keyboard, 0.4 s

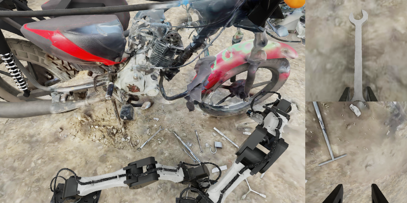R 637 737 441, 48 85 20, 69 -51 52, 35. L 323 1003 212, 63 76 -15, -25 1 -97, 20. Camera 1040, 2 76 65, 100 -3 0

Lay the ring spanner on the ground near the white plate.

L> f1 x20
